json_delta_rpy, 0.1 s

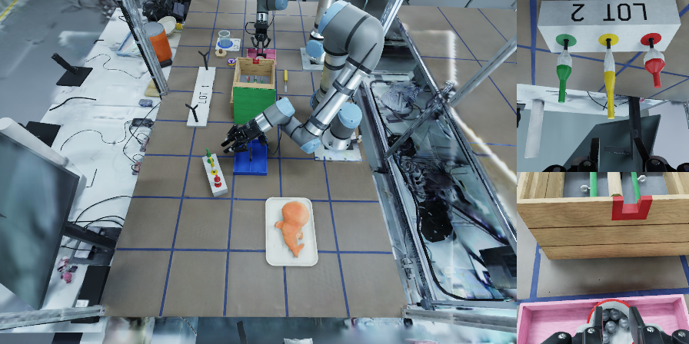R 426 -296 92, 3 59 -81, 100 -5 0, 24. L 576 578 224, 81 32 -49, -37 93 0, 33. Camera 455 1131 1014, -2 -48 -87, -100 -1 3

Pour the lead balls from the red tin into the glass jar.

{"right": {"position": {"x": 0.0, "y": 0.4, "z": -5.2}, "grip": 0.76}, "left": {"grip": 0.38}}
